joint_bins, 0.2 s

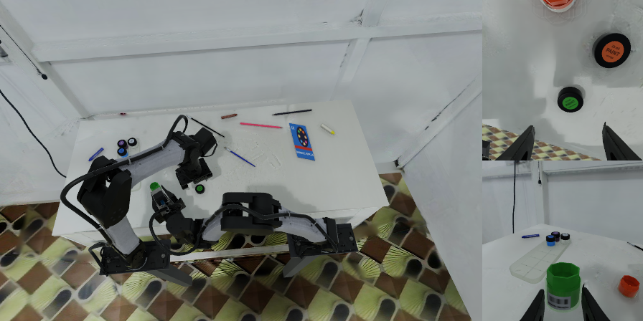R joints 84 140 75 64 54 -1, 195 229 95, 86 51 -1, 51 -86 2, 34. L joints -42 102 71 -60 0 -65, 232 104 66, -1 1 -100, 40 -92 -1, 63. Camera -180 -37 959, 48 -2 -88, -8 -100 -2

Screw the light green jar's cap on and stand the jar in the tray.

128 128 128 128 128 128 0 128 131 123 137 128 128 177
